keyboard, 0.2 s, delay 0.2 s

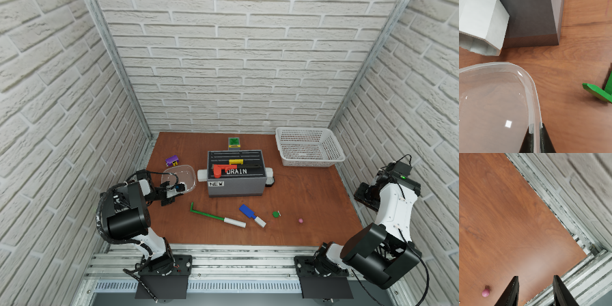R 547 679 336, 22 94 25, 76 0 -65, 36. L -226 809 434, 63 68 39, 22 32 -92, 6. Camera 865, 1 76 65, 100 -2 0

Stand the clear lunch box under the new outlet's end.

L> d10 f3 w2 x6
